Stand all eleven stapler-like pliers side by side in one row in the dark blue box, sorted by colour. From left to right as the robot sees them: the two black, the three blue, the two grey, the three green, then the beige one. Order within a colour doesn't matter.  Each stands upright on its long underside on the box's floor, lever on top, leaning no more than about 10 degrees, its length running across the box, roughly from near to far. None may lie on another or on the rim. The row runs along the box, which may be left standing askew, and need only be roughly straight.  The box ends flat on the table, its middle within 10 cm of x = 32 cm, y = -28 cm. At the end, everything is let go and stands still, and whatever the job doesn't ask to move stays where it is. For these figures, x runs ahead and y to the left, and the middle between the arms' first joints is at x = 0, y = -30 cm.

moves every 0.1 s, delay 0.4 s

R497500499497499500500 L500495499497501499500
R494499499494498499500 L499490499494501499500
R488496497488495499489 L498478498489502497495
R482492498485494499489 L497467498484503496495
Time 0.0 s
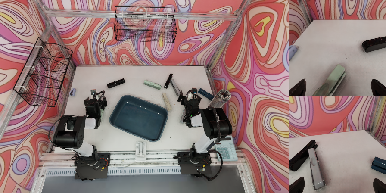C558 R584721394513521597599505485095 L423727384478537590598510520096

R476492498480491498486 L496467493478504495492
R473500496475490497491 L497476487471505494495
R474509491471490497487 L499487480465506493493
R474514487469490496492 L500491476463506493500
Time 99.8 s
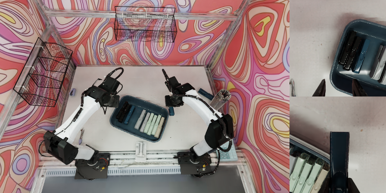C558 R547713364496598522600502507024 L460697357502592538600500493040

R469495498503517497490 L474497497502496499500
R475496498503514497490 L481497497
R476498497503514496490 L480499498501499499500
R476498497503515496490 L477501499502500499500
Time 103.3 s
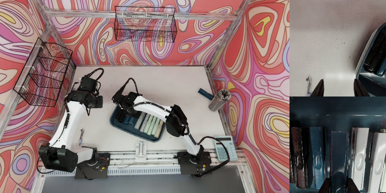C558 R491726352507598520593501463024 L437698356498592539600501503044

L501498501
L501497501
L501498501
L500498501
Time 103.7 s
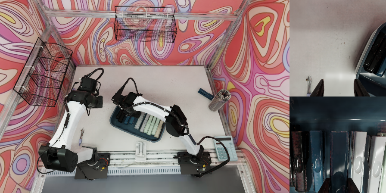C558 R492726353509597523593500464024 L437698356498592539600501503044

R499506500 L500498501
R498513500 L500498501
R498520500 L500498501
R498524500 L500498501
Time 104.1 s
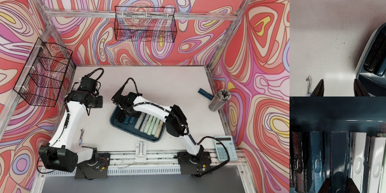C558 R492726353510597523593499464024 L437698356498592539600501503044

R498526500 L501498501
R498526500 L501498501
R497524501 L500498501
R498523500 L500498501
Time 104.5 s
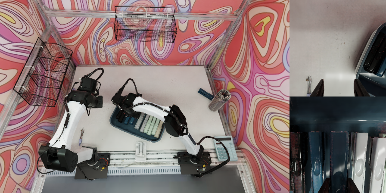C558 R492729353511597523593499463024 L437698356498592539600501503044

R502517499 L500498501
R507511497 L501498501
R509505496 L500498501
R508502496 L500498501
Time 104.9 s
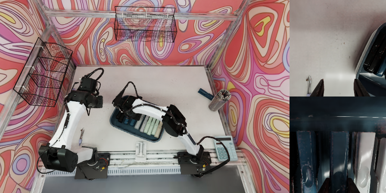C558 R492736353511597523593498463024 L437698356498592539600500503044

R510502495 L500498501
R513503494 L500498501
R515503493 L500498501
R517503492 L500498501
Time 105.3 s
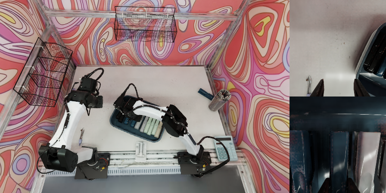C558 R493739353510597524593499463024 L437698356498592539600500503044

R516503493498500498490 L501498501
R514503494498500498490 L501498501
R512503495498500497490 L500498500
R511503495498500497490 L500498501
